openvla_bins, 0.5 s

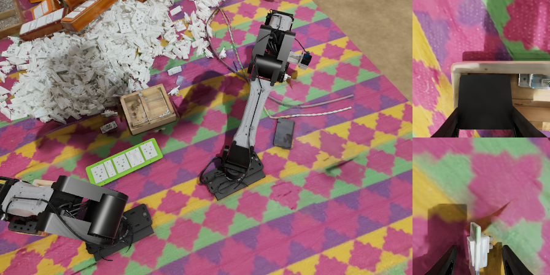R 302 -248 1048, 38 55 75, -41 82 -40, 54. L -502 238 776, -35 48 80, 9 -84 54, 57. Camera 864, 1 -42 -91

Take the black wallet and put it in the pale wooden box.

128 128 129 128 128 128 146 128 128 128 128 128 128 114
